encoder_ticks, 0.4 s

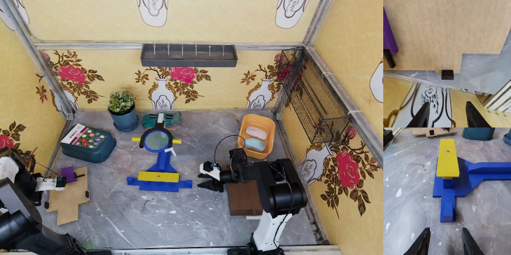R joints 7 103 41 -5 -62 -64, 286 -121 56, 8 89 -45, 100 -8 1, 39. L joints 39 91 64 -60 -6 112, 204 495 98, -4 10 -99, -96 -29 1, 45. Camera -133 -62 902, 64 -2 -76, -2 -100 1
2128,3218,2509,1994,1344,1316,39,2492,3088,2774,1360,1974,3327,45

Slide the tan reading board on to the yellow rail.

2180,3254,2511,2092,1367,1398,40,2496,3110,2707,1458,1973,3337,46
